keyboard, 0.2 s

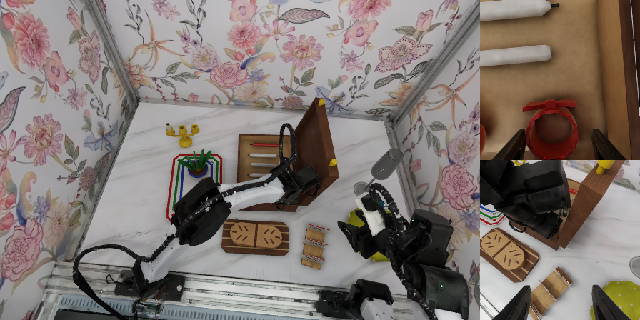R 295 658 246, -40 58 71, 87 -1 50, 56. L 152 850 414, 6 90 43, 99 -1 -11, 62. Camera 899, 1 84 54, 100 -2 0

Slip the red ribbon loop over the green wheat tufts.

L> r1 x10
